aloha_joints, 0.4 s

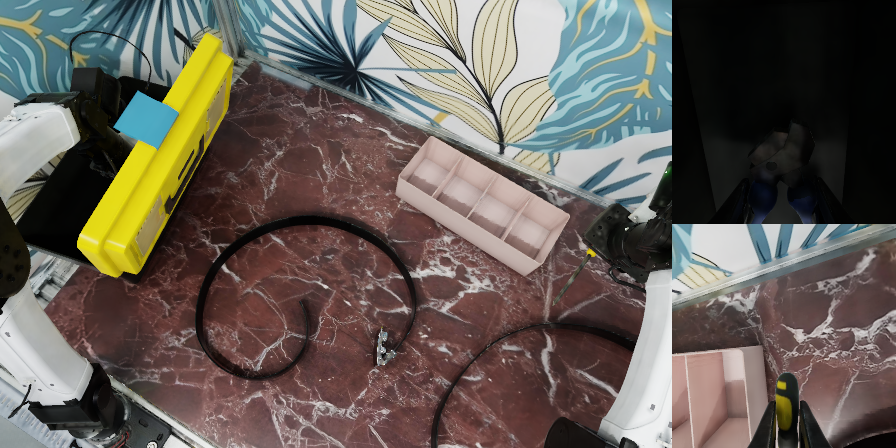R joints 4 158 174 -79 0 20, 595 -257 118, 45 4 -89, -23 -96 -16, 15. L joints 31 113 84 -50 4 20, 361 502 48, 19 3 -98, 16 -99 0, 44. Camera 166 -20 748, 36 21 -91, 48 -88 -1
[0.536, 1.974, 1.463, -0.865, 0.072, 0.353, 0.47, 0.062, 2.752, 3.041, -1.371, 0.005, 0.344, 0.16]

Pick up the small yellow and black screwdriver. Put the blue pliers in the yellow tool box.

[0.549, 1.994, 1.402, -0.771, 0.084, 0.355, 0.00, 0.062, 2.752, 3.041, -1.371, 0.005, 0.344, 0.00]
